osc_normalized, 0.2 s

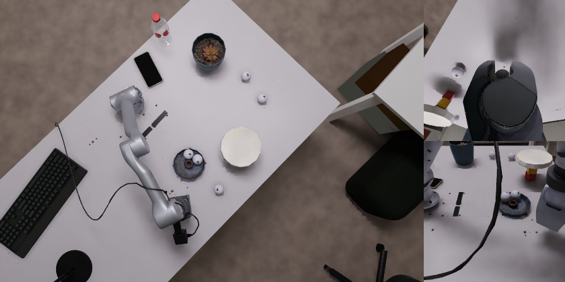R 451 -164 77, 9 3 -100, -62 -78 -8, 42. Camera 424 42 1324, -5 5 -100, 74 68 0

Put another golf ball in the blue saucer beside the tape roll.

[-0.050, 0.346, 0.006, 0.032, 0.016, 0.099, 1.00]
